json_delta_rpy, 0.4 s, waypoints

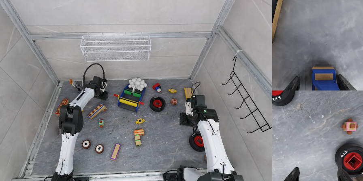R 267 -345 180, 33 -6 -94, -14 -99 1, 55. L 572 178 17, 40 -12 -91, -30 -96 0, 54. Camera -67 -30 912, 61 -4 -79, -5 -100 2

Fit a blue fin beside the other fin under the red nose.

{"right": {"position": {"x": -0.4, "y": -0.2, "z": 0.0}, "rotation": {"roll": -0.1, "pitch": 0.3, "yaw": 0.3}, "grip": 0.62}, "left": {"position": {"x": -0.1, "y": -2.0, "z": -2.0}, "rotation": {"roll": 0.2, "pitch": 0.3, "yaw": -0.3}, "grip": 0.14}}
